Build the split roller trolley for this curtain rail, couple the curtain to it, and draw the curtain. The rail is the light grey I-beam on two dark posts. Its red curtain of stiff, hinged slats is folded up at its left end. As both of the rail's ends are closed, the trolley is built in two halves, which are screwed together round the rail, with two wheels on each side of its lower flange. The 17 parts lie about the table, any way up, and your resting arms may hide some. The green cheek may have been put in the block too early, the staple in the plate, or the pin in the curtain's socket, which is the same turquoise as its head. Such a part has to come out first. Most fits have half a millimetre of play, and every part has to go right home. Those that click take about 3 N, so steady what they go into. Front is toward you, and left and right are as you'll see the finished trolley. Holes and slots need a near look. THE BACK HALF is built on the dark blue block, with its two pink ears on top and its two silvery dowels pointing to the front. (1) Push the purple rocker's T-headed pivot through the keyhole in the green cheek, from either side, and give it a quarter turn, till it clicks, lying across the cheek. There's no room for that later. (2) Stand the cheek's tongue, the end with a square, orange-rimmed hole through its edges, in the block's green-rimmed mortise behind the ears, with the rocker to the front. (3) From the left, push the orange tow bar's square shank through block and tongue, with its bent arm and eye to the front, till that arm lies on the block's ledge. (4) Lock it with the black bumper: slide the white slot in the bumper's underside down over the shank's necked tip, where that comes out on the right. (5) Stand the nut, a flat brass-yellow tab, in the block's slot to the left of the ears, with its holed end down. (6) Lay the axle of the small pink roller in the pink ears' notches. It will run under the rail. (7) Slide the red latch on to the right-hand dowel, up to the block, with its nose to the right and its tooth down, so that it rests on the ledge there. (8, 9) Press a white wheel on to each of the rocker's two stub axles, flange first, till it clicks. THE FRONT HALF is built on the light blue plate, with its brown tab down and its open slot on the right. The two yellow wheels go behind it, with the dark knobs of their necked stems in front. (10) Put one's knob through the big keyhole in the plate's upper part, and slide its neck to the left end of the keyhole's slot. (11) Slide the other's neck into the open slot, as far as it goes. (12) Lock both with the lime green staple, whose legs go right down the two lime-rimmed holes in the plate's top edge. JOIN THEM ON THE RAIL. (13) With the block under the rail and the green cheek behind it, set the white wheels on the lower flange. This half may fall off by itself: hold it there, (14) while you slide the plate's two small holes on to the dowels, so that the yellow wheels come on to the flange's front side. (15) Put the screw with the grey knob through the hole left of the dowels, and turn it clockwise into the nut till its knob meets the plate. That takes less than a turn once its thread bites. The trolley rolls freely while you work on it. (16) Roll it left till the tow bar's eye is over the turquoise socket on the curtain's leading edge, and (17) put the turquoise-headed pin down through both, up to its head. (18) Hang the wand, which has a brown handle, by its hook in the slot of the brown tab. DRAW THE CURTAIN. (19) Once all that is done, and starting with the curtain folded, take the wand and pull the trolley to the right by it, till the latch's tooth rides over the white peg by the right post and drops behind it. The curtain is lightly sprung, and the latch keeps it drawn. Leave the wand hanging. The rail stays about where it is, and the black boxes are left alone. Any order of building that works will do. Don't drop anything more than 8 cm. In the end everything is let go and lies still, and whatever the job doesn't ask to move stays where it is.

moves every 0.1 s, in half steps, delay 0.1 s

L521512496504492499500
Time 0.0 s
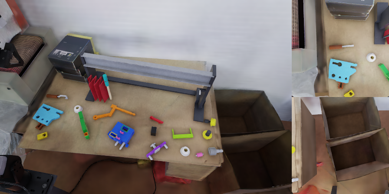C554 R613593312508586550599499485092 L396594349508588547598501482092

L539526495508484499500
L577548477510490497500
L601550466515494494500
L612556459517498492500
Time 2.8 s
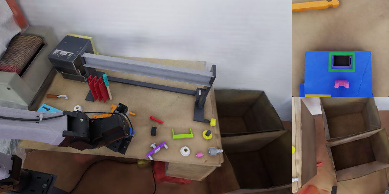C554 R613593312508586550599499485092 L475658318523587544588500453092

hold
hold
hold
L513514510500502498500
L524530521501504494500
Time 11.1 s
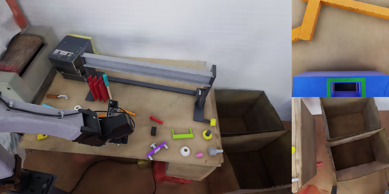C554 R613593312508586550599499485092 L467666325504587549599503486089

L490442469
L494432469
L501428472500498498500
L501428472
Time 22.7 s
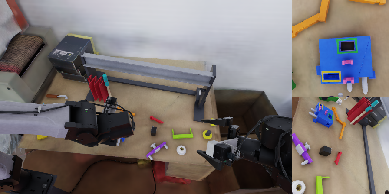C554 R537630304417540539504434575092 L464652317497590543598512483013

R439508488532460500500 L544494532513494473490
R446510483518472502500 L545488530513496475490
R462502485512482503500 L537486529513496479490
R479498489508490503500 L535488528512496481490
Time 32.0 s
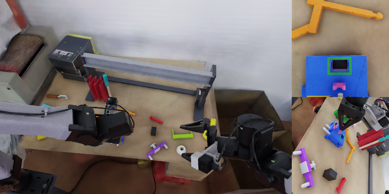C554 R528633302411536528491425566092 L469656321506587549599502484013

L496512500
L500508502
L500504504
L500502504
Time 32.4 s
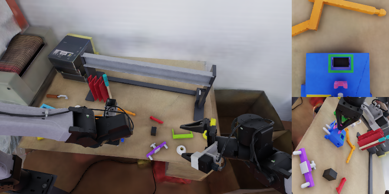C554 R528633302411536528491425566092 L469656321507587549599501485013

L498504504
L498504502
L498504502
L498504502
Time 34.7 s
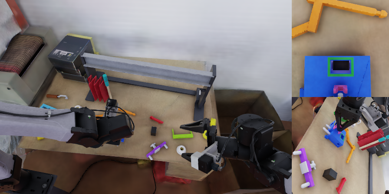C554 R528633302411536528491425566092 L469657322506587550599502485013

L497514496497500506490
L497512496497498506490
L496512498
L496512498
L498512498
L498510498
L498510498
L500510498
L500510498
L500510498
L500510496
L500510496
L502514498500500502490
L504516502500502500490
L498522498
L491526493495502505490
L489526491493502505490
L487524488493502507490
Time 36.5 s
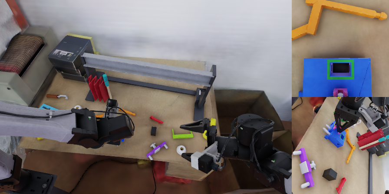C554 R528633302411536528491425566092 L469658322506586551599502484013

L485524488491500507490
L485524488491500507490
L487524488491500507490
L487524488491500507490
L485524488491500507490
L487524488491500507490
L485524488491500507490
L487524488491500507490
L487512490493500507490
L487498492495500507490
L493490493496500503490
L497482496
L499478496496500500490
L500474498
L502474498
L502474496
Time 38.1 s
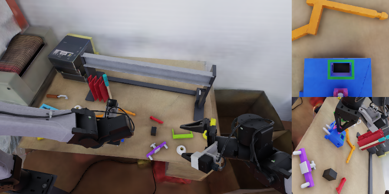C554 R528633302411536528491425566092 L468658323505586551599503485013

L504476497
L507476495
L508476497
L509476495
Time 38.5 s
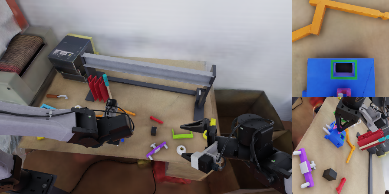C554 R528633302411536528491425566092 L468657323505586551599504485013

L508478497
L504486497
L500490496
L502492498
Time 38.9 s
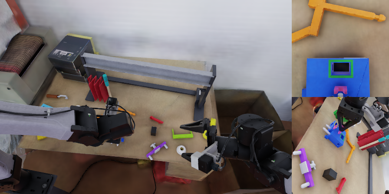C554 R528633302411536528491425566092 L469656322505586550599503484013

L502496498
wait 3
L502504500
L504508499
L504512499
L502514496
L502514496
L502514496
L500514498
L500514498
L500514498
L500514496
L498514498
L498514498
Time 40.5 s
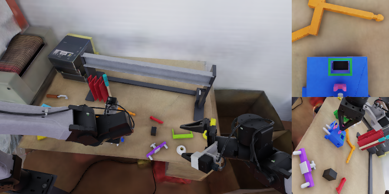C554 R528633302411536528491425566092 L469655322506587550599502484013

L496514498
L496512498
L498508498
L500506500
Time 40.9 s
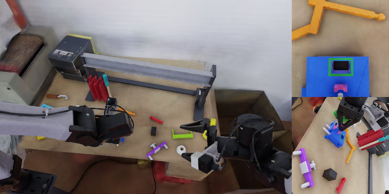C554 R528633302411536528491425566092 L469656322506587550599502485013

L500506500
hold
hold
hold
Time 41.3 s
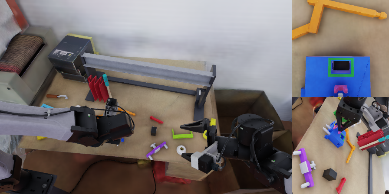C554 R528633302411536528491425566092 L469657322506587549599502485013

hold
L498504500
L498510500500500504490
L496514500497500506490
L496516500499500508490
L496514500497500506490
L496514500497500506490
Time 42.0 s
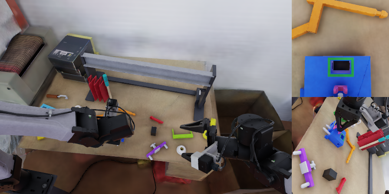C554 R528633302411536528491425566092 L469657322505586550599503485013

L496512500
L496512500
L496512500
L496512500
L496512500
L496512500
L496512500
L496512500
L496512500
L496512500
L500514502500500502490
L503516504504502499490
L498520502502502502490
L492524497498502504490
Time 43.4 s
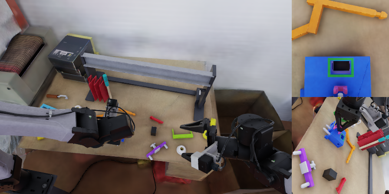C554 R528633302411536528491425566092 L469658322506586552599503485013

L491524493493502505490
L489524493493502507490
L489524493493502507490
L489522493493502507490
L489522493493502507490
L489522493493502507490
L489522493493502507490
L489524493493502507490
L489522493493502507490
L489522493493502507490
L487510492493500507490
L487498494495500505490
L490490497496500503490
L496480498
L498478500496498501490
L500474500498498500490
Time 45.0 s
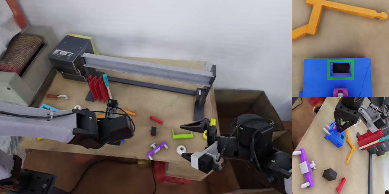C554 R528633302411536528491425566092 L469658322505586551599504485013

L502476500
L502478500
L502478500
L502478500
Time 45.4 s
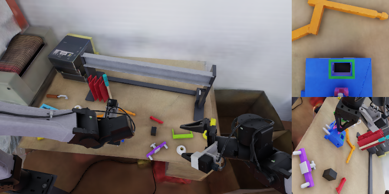C554 R528633302411536528491425566092 L469658322505586551599504485013

L502478500
L502480500
L500486500
L500488500
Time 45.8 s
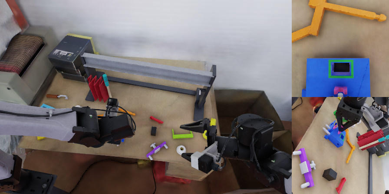C554 R528633302411536528491425566092 L469656322504586551599505485013

L500490500
L502492502
L504494502
hold
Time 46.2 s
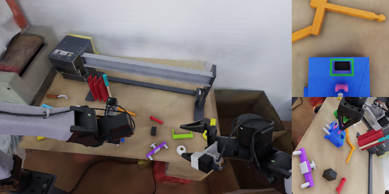C554 R528633302411536528491425566092 L469655322505586551599503485013

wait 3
L500506500
L502510500
L500512500
L498516500
L498516500
L496516500
L494516499
L494516499
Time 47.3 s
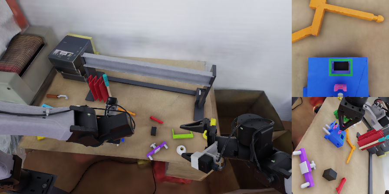C554 R528633302411536528491425566092 L469655322505586551599503485013

L494514499
L496510500
L500506500
L500504500
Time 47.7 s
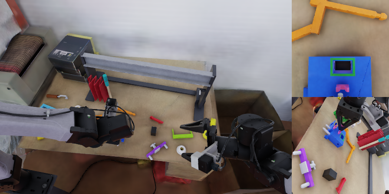C554 R528633302411536528491425566092 L469656322505586551599503485013

L500504500
L498504500
L498504500
L498504500
L498504500
L498504500
L498504500
L498504500
L498504500
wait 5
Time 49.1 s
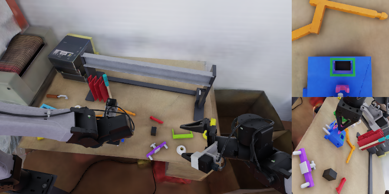C554 R528633302411536528491425566092 L468657322505586551599504485013

L500504500
L498510500500500504490
L496514500499500506490
L496518500499500508490
L496516500499500508490
L494510499
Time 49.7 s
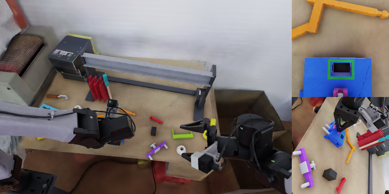C554 R528633302411536528491425566092 L469658322504586551599504485013

L496508500
L496506500500500504490
L496506500
L496506500
L494506499
L494506499
L496506500
L496506500
L494506499
L494506501
L498510498500502502490
L504512497500506500490
L499516494
L491520491495504505490
L487522488493504507490
L486524486493504507490
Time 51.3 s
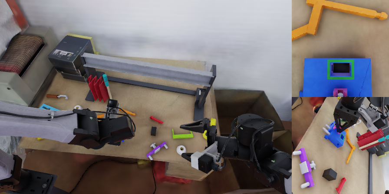C554 R528633302411536528491425566092 L469658322505585552599504485013

L486524486493504507490
L485524488493504509490
L486524486491504509490
L486524486491504509490
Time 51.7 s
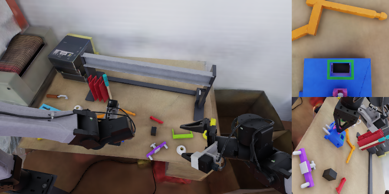C554 R528633302411536528491425566092 L469658322505585552599504484013

L486524486491504507490
L486524486491504507490
L486524486491504507490
L486524486491504509490
L485510490493502507490
L487498492495502507490
L491488495495502505490
L496480498496502501490
L498476498
L500472498498502500490
L500474498
L502474500
L502474500
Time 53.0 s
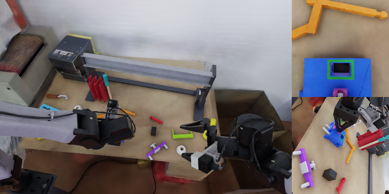C554 R528633302411536528491425566092 L469658322504586552599504484013

L502474500
L502474500
L502474500
L502476500
L502478502
L502484502
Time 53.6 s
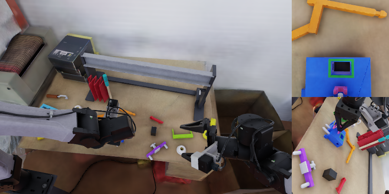C554 R528633302411536528491425566092 L469656322505586551599505483013

L504490502
L504498502
hold
hold
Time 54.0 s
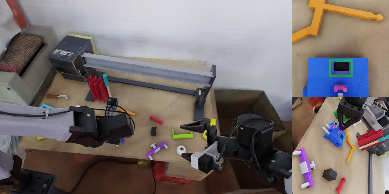C554 R528633302411536528491425566092 L469655322505586551599504483013

hold
L502506498
L502510496
L501512494500502500490
L499516494
L499516494
L497516494
L497516494
L495516493
L495516495
L495516495
L497514496
L500510496
L502506496
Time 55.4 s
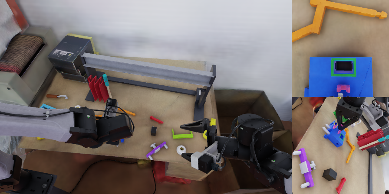C554 R528633302411536528491425566092 L468656322505586551599504483013

L500506496
L500504498
L498504498
hold
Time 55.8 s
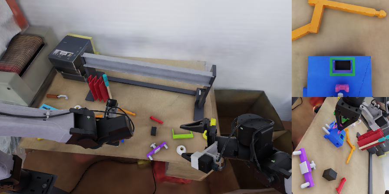C554 R528633302411536528491425566092 L468657321505586551598504483013

hold
L498506500
L498510502500500504490
L496516501499500506490
L496522501497500508490
L496520501497500508490
L494516499497500508490
L494514499497500506490
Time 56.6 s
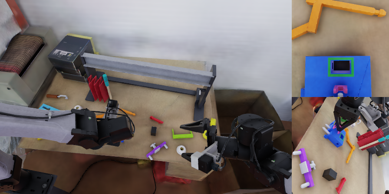C554 R528633302411536528491425566092 L469657321505586551598504483013

L496512500497500506490
L496512500497500506490
L494512499497500506490
L494512499497500506490
L494512499497500506490
L494512499497500506490
L496512501
L496512501
L496512500
L500514502500500502490
L503516506502500498490
L496520503500500502490
L490526499497500506490
L488528497497500506490
L486530496495500507490
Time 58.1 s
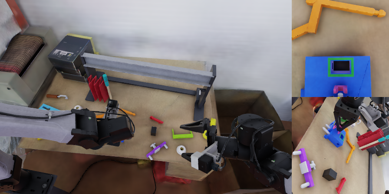C554 R528633302411536528491425566092 L469657321505586551598505482013

L486530496495500507490
L486530496495500507490
L486530496495500507490
L486530496495500507490
L486530496495500507490
L486530496495500507490
L487530494495500507490
L487530494495500507490
L486518498497500506490
L486504500499500506490
L490496501
L494488503500500502490
L498484504
L501480506500500498490
L501480504
L501480504
L501480504
L501480504
L502480502
L502480502
L501482504
L501484504
L501488504
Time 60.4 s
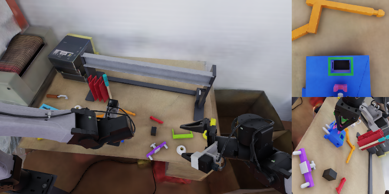C554 R528633302411536528491425566092 L469656321505586551598505482013

L502490502
L502496502
hold
hold
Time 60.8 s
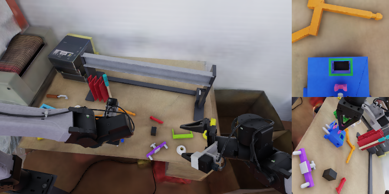C554 R528633302411536528491425566092 L469655322506586551598504482013

hold
L504504502502498498490
L504508502
L502512502
L502514502
L500514502
L498514502
L498514502
L498514502
L496514501
L496514501
L496510501
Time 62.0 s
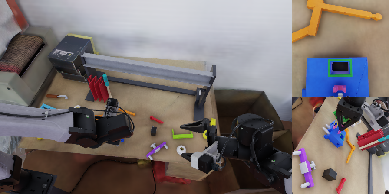C554 R528633302411536528491425566092 L469656322507586551598503482013

L498508502
L496506501
L496506501
L496506501
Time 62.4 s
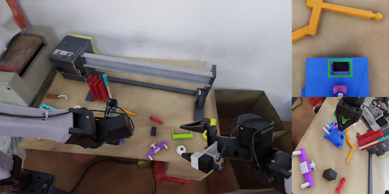C554 R528633302411536528491425566092 L469656322507585552598503482013

L498504502
hold
hold
hold
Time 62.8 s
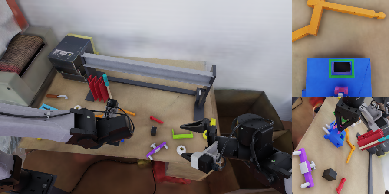C554 R528633302411536528491425566092 L469657322506585552598504483013

hold
L500504500500500502490
L500510500
L498514500499500506490
L496516500497500506490
L498512500
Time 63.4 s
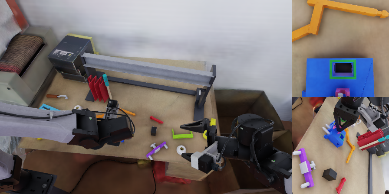C554 R528633302411536528491425566092 L468658322504585552598505483013

L498510498
L498510498
L498508498
L498508498
L498508498
L500508498
L500508498
L502506498
L502508498
L502508498
L502508496
L502510496498500500490
L507514495
L501518492
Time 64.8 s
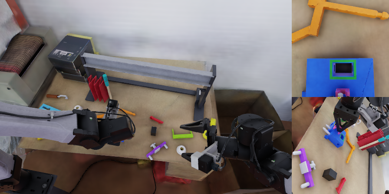C554 R528633302411536528491425566092 L468658323504585553598506484013

L496522487493502505490
L494524485491502507490
L490526485491504507490
L492526485491504507490
L492526485491502507490
L490526485491504507490
L492526485491504507490
L492526485491502507490
L490526485491504507490
L490526485491502507490
L490526485491502507490
L492512487493502507490
L491500491493502505490
L497492494496500503490
L501484494
L505480495496502500490
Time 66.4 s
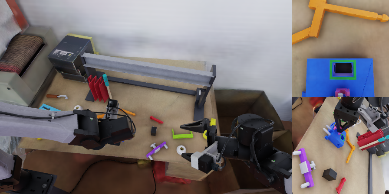C554 R528633302411536528491425566092 L468658323503584554599506484013

L507476495
L507480495
L509480495
L507480495
